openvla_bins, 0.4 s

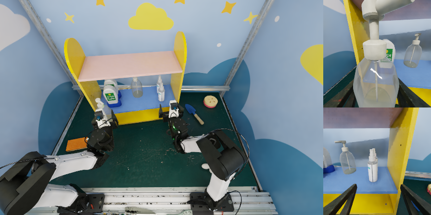R 43 -13 767, -18 -82 54, 98 -13 12, 92. L -296 29 700, -29 -79 53, 95 -22 20, 68. Camera 800, 2 -63 -78

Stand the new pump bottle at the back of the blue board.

137 131 130 125 129 127 255 128 128 128 128 128 128 74
